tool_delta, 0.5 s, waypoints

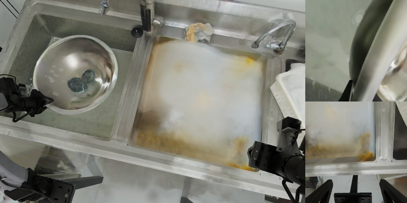R 320 624 40, 3 96 26, 96 5 -29, 81. L -461 907 293, 35 87 35, 57 -49 66, 19. Camera 896, 0 95 31, 100 0 0

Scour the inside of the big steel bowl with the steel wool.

R481513542495491507499 L506524482491503505481
